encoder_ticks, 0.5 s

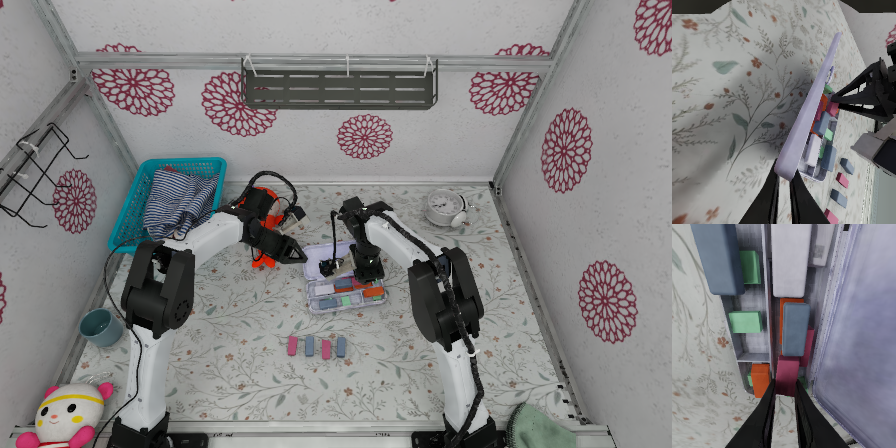R joints 25 125 101 -67 -1 -75, 379 -129 46, 1 0 -100, 99 17 1, 20. L joints -19 131 101 -41 44 12, 431 32 62, 1 -72 -69, -64 -54 55, 11. Camera -111 -50 875, 63 -1 -78, -1 -100 0
2328,3475,3202,1288,2032,1195,20,1831,3539,3195,1583,2544,2185,11

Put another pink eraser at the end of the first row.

2388,3320,3083,1251,2031,1686,8,1831,3539,3195,1583,2544,2185,6
